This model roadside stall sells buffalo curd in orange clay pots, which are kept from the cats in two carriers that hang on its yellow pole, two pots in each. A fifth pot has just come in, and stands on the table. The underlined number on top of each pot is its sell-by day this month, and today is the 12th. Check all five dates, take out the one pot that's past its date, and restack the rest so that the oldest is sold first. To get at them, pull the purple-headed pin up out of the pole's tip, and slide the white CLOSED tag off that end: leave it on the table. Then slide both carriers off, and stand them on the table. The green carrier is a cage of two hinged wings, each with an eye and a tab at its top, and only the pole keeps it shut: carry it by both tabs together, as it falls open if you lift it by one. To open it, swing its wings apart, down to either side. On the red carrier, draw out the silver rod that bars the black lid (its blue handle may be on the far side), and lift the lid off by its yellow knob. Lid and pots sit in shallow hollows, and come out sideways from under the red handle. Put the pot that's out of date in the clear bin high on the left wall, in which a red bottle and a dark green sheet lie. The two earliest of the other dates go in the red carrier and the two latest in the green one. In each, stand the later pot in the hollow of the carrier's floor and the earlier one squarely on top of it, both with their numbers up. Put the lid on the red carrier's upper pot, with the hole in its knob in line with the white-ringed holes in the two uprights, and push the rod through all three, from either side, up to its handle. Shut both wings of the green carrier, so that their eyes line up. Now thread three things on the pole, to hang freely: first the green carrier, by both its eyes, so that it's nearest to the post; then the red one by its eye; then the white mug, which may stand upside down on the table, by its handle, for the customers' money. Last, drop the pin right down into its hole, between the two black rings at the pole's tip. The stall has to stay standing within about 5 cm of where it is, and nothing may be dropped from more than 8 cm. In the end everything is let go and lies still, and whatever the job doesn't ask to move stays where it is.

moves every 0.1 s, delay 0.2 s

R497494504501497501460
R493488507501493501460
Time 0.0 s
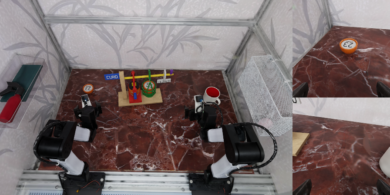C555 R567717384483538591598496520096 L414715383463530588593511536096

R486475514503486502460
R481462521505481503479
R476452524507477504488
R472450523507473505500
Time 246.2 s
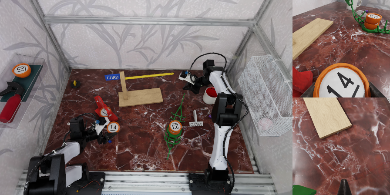C555 R556716410438576519526498596000 L454717347578537550554499416068

R496503494498497502500 L471484494503499498490
R496503494498498502500 L471483497503499497490
R497504494497498502500 L476485506503500497490
R498504494497499502500 L479488513503500496490
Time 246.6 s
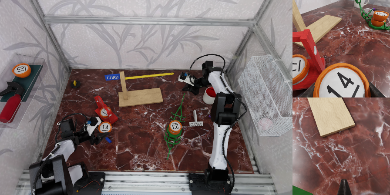C555 R555717409437576517523498597000 L444716347575538554558500419068

R498505495497499501500 L479488521504499496490
R499504497 L477486525505498497490
R500503498 L478484525507497498490
R500502500 L481483523508498498490
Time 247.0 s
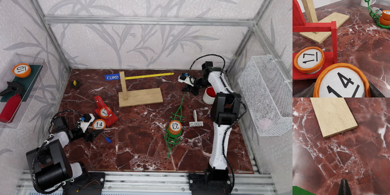C555 R555718408436575515522500598000 L436717352573539556562497421068

L485484519507498498490
L487484516505498497490
L489484514505498497490
L490484512504499497490
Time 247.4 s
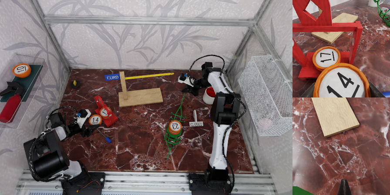C555 R555718408436575514522501598000 L431717358571538559564500423068

L491486511504499497490
L491486510504499497490
L491486509503499497490
L491486509503499497490
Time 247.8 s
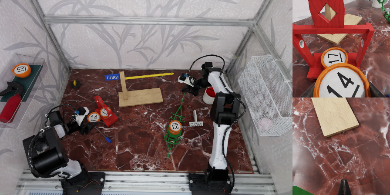C555 R555718408436575514522500598000 L429716361570538561566501425068

L493486508503499497490
L495487505503500497490
L497487503503500497490
L497488503503500497490
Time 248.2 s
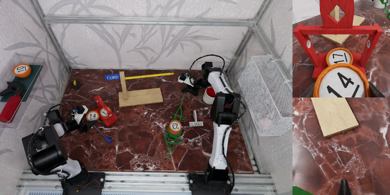C555 R555718408436575514522500598000 L427716363569537562567501425068

L497487503503500497490
L498487502503501497490
L498488502503501497490
L500491500502501498490
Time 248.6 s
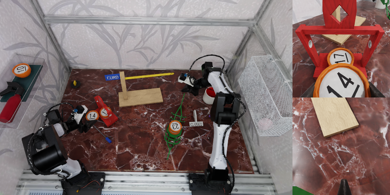C555 R555718408436575514522500598000 L426715364569537563567501426068

L502495498
L502498498
L501498499
hold
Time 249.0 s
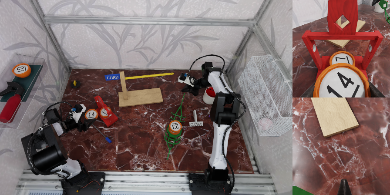C555 R555718408436575514522500598000 L426713364570534563567500426068

hold
hold
hold
hold
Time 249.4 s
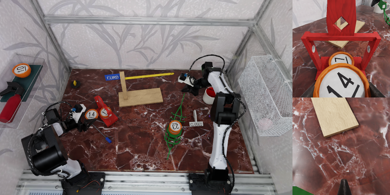C555 R555718408436575514522500598000 L426713364570534563567500426068

hold
L506502506
L513503512
L521505520
L525509524
L522511526499497501490
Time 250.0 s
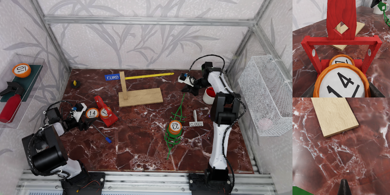C555 R555718408436575514522500598000 L430712366572533562565501424068

L516512527499495501490
L509511521499494501490
L505511517500494501490
L504513514500494502490
